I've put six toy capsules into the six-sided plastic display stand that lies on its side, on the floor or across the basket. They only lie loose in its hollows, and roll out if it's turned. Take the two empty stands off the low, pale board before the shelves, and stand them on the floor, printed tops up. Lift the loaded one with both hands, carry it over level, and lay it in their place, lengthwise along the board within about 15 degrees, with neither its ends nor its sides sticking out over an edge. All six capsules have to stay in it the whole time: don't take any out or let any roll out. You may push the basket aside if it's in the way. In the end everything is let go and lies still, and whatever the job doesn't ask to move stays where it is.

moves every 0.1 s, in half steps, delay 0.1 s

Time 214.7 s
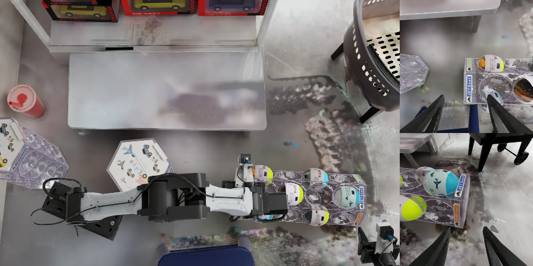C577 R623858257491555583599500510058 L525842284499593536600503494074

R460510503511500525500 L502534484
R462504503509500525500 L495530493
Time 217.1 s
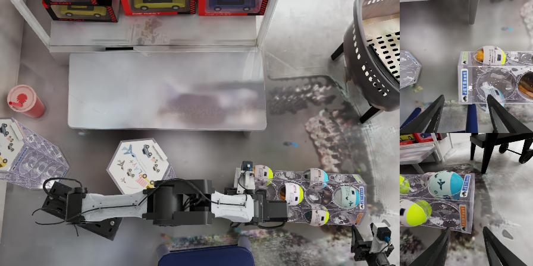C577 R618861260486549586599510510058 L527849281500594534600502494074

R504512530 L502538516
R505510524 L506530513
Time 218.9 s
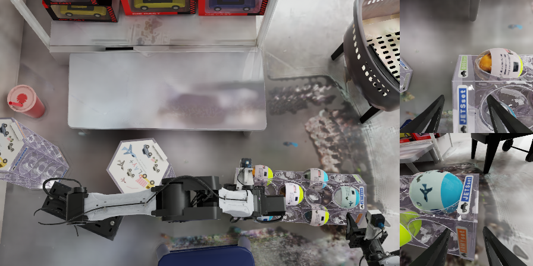C577 R617866268486549586599511510056 L527859285500594534600502494072

R500500500500500500485 L500500500500500500485
R500498500500500500485 L498500498500500500485
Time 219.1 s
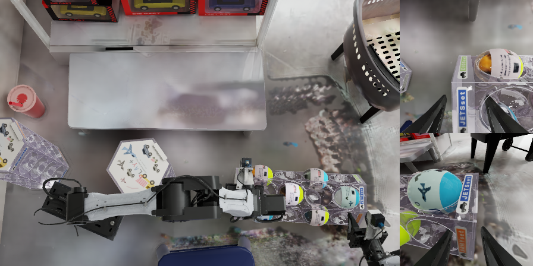C577 R617866268487550586599510509048 L527859285501594534600502494064

R500498500500500500485 L498500498500500500485
R498498500500500500485 L498500498500500500485
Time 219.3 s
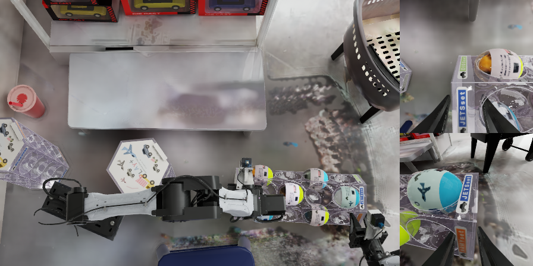C577 R617866268487550586599510509036 L527859285501594534600501494052

R498498502500500500485 L498500498500500500485
R498498502500500500485 L496500498500500500485
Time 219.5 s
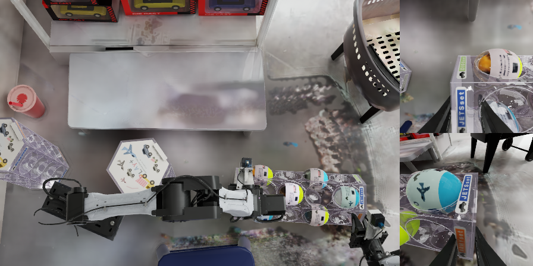C577 R617866268487550586599510509025 L527859285501594534600501494041

R498498502500500502486 L498500498500500500485
R496498500500498504488 L500500500500500500485
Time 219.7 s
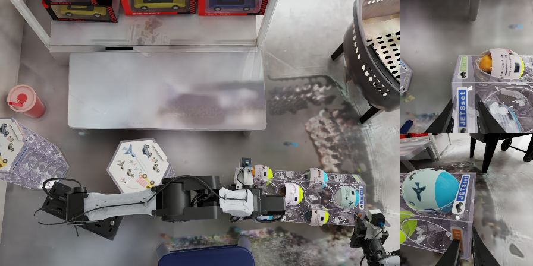C577 R618866268488550586599508509017 L527859285500594534600502494031

R494498501500498504490 L500500500500500500485
R494498501500500504490 L500500500500500500485
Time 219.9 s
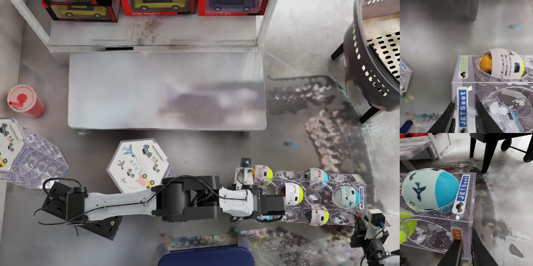C577 R618866268488550586599508509015 L527859285500594534600502494029

R492498499500500504494 L500500500500500500492
R496498500502500504494 L500500500500500500492
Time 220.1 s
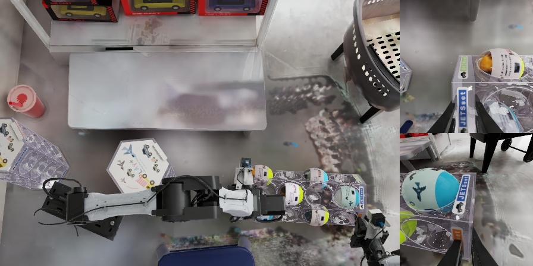C577 R618866268488550586599508509015 L527859285500594534600502494029

R496498500502500502494 L500500500500500500492
R496498500
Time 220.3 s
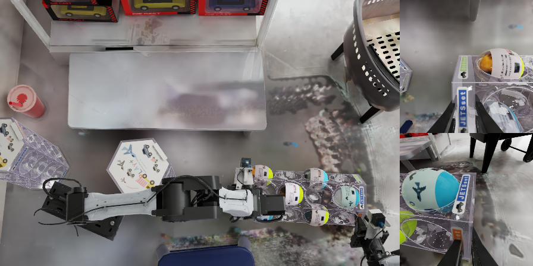C577 R618866268488550586599508509015 L527859285501594534600501494029

R496498500
R496498500
R496498500
R496498500
R496498500
R496498500
R496498500
R496498500
R496498500
R496498500
R496498500
R496498500
R496498500
R496498500
R496498500
R496498500
R496498500
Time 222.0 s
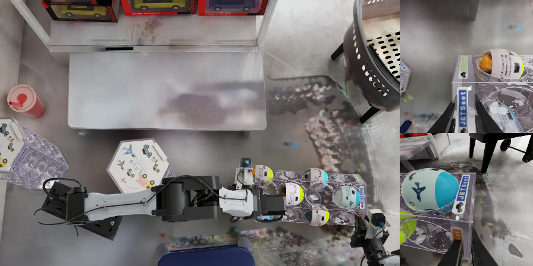C577 R618866268489550586599508508015 L527859285501594534600501495029

R496498500
R496498500
R496498500
R496498500
R496498500
R496498500
R496480502502498502490 L500480500
R497460506504496502490 L502462504502500500490
R495438511506496501490 L501440508
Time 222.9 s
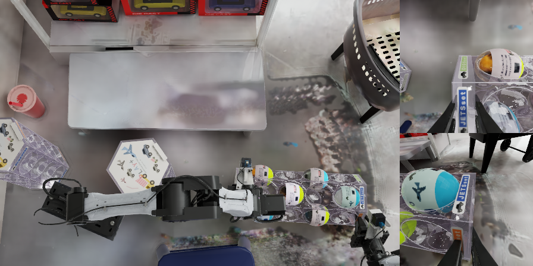C577 R618866268489550586599508508015 L527859285501594534600501495029

R494418517506496501490 L501420512
R487408530508494501490 L494410521504500498490
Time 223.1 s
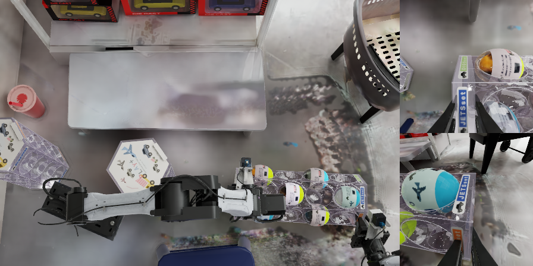C577 R618863268489551586599508508015 L527856285501594534600501495029

R483410540506494501490 L487410528
R471412558506492501490 L475414541502498498490
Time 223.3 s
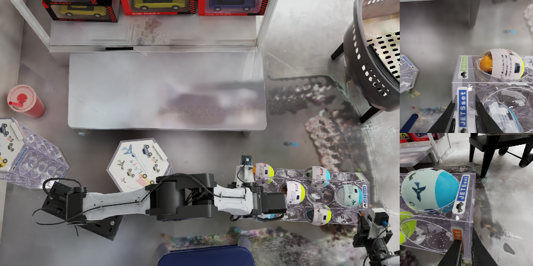C577 R617857269489550586599507509015 L526850286501594534600501495029

R466412569506492501490 L470414552504498498490
R463416577508492501490 L467422560
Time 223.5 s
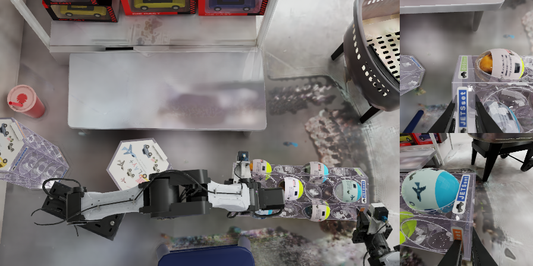C577 R615852273487551585599508510015 L523845288500594533600501496029

R463420579508494499490 L468428564506498497490
R470432568510496499490 L475440557506500497490
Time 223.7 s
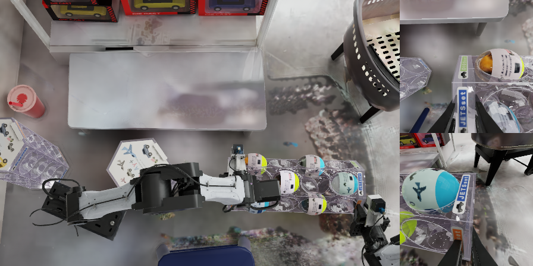C577 R611847278486551585599509512015 L519840292499595533600502498028

R470430570510496499490 L475442559505500495490
R466428573512496497490 L473442564507500495490
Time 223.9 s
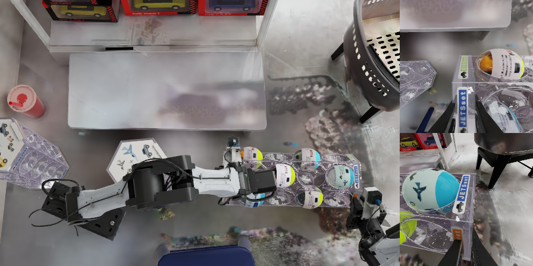C577 R608845282485552584599509512015 L516837296498595532600503498028

R472428570512496497490 L477444559507500493490
R473420574514498496490 L478440565509502493490
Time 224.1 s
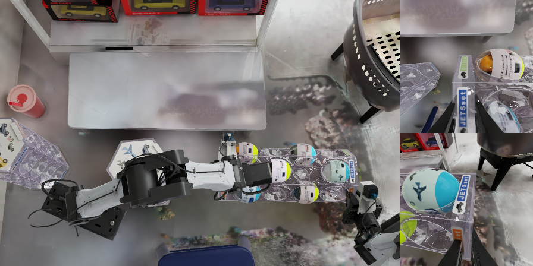C577 R604842286484553583599510513015 L512834299497595531600503499028

R469414576515498494490 L476436567511502493490
R473416574515498494490 L478440565511502493490
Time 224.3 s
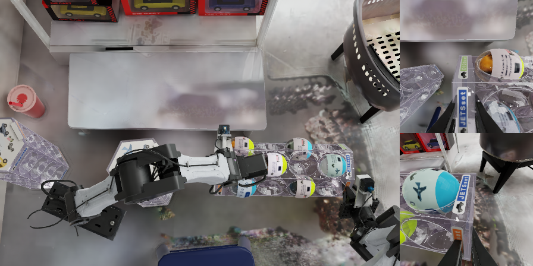C577 R601840289483553583599511513015 L509831303497595530600503499028

R471414578517498494490 L476438569513502492490
R467412581519500494490 L473438574513502492490
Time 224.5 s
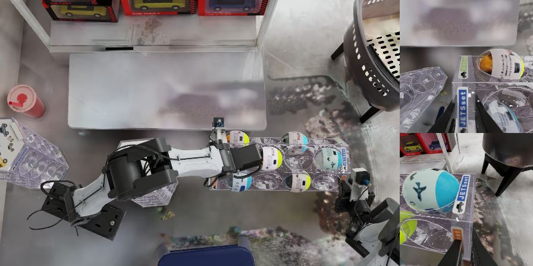C577 R597837293483554582599511513015 L506828306497596529600504499028

R469416574519500494490 L476442569513502492490
R465414579519500494490 L473440576515504492490
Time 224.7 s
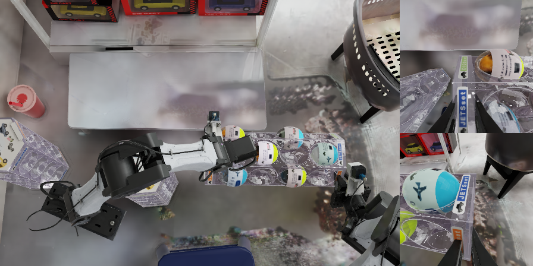C577 R593835297483555582598512513015 L502826310496596529600504499028

R466410585521500493490 L471442580515504492490
R469414580523500491490 L475446576515504490490
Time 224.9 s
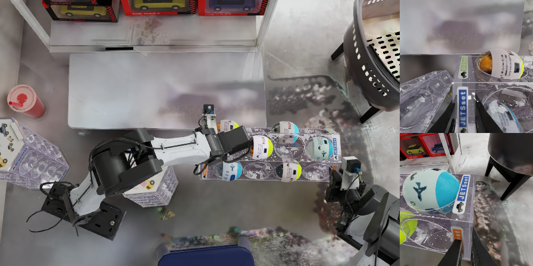C577 R590832300483555581598513512015 L498823314496596528600505498028

R466416587523502491490 L474450582517504490490
R463418595525502491490 L470454586517502490490
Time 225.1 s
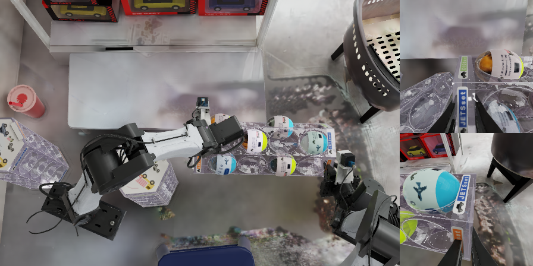C577 R585831303483556581598513512015 L494821318496596527600505498028

R471418594527502491490 L476456585519502490490
R470418600529502490490 L477462591521502489490
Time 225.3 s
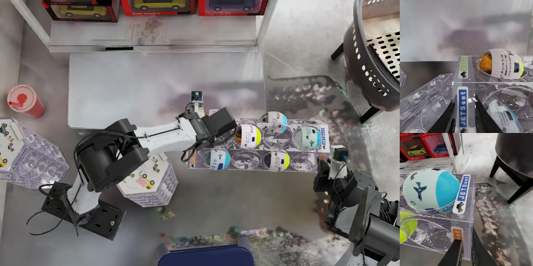C577 R581831307482557580598514511015 L490821321495596526600506497028

R471420606531502488490 L475466596523502487490
R472424602531502488490 L479470591523502487490
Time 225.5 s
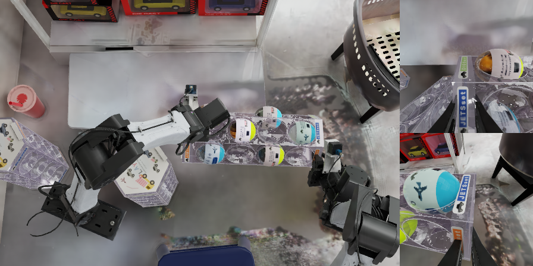C577 R577830310483558580598514511015 L486820326496597526600505497028

R467428607533502490490 L473472594523502489490
R461434608533502492490 L469474596523502489490
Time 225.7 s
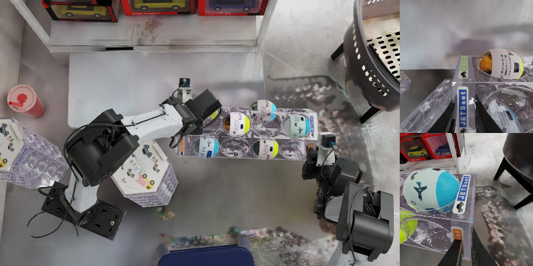C577 R573830315483558580598513511015 L482821330497597526600504497029

R464434603533502492490 L473474590521502491490
R460430606533502492490 L469472592523502491490
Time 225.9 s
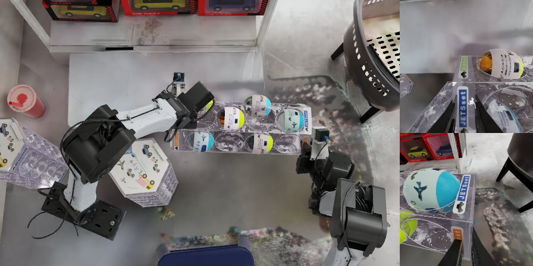C577 R569831319483558580598514511015 L478822334496597525600505497029

R459424608533502492490 L467468595523502489490
R464424605533502492490 L473470590523502489490
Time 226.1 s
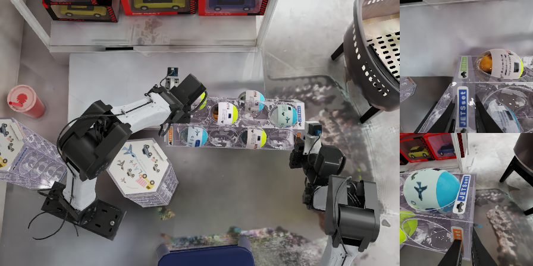C577 R565831323482558579598514512015 L474822338496597525600505497029

R458420604533502492490 L467466591523502489490
R454416604535504492490 L463462593523502489490
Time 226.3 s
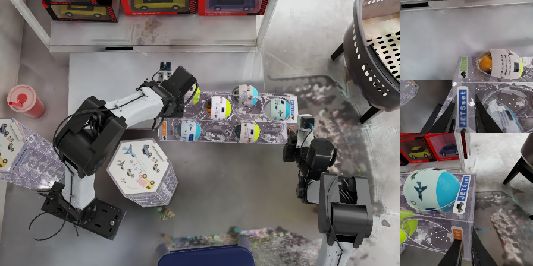C577 R560832327482559579598514512015 L469822342496597525600505498029

R458416600535504492490 L468460588525502489490
R454412602535504494490 L463456591525502491490
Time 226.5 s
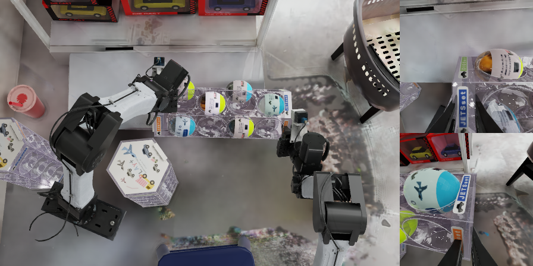C577 R556831331482559579598514512015 L465822345496597525600504498029

R452406605535504494490 L461454593525502491490
R456404602537504493490 L467452591525502491490
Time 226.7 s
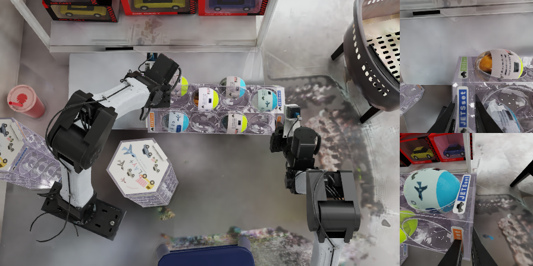C577 R551832334481559578598514513015 L460822348496597524600504499029

R452402605537506493490 L463448597527504491490
R449398607537506493490 L460444602527504491490
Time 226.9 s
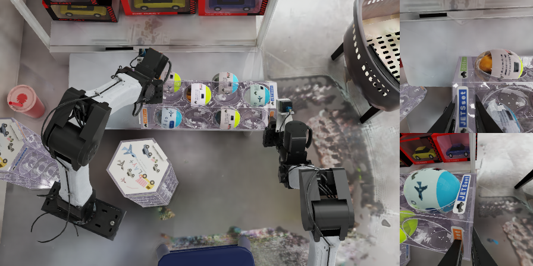C577 R546831338481560578598514514015 L455822351496597523600504499028

R467400597539506493490 L479444593529504490490
R477402589537508493490 L488446586527506491490
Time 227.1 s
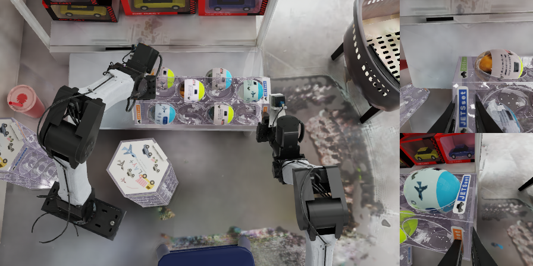C577 R541830341480560578598514514015 L450822354496597524600504500028

R470408588538506495490 L482452587527504491490
R452408603538506495490 L464454599527504491490
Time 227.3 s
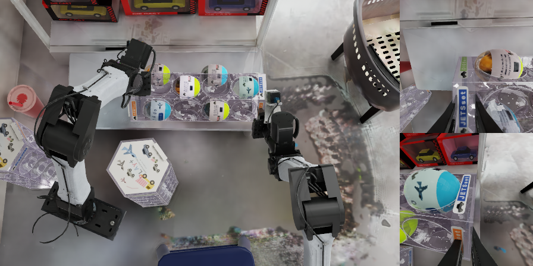C577 R539830344480559578598514515015 L447821356496597524600504500028

R455410596538508495490 L467456597527506491490
R462422589536508496490 L475470592525506491490
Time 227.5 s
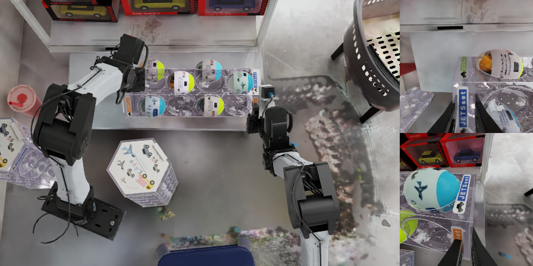C577 R534829348479559578598514515015 L442820359496597525600504501028

R470432584534508494490 L482482587523506491490
R479448579534508494490 L492496582523506491490
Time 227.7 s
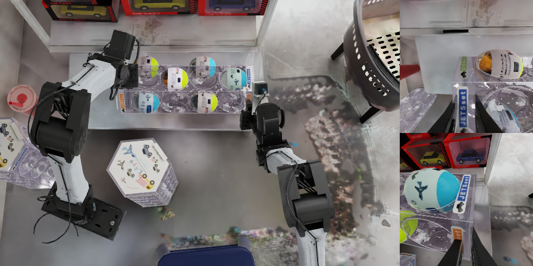C577 R530830350479559578598514516015 L438821361495597525600504501028

R487456572534508494490 L497504577525506491490
R500444564535510494490 L511490571527506491490
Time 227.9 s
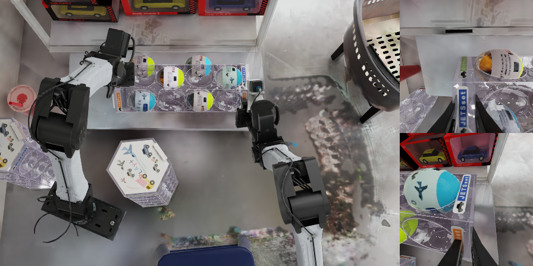C577 R527832352479559578598514516015 L436823363496597524600504501028

R503458554532508494490 L515496561523506491490
R504468546528508497490 L516500552521506493490
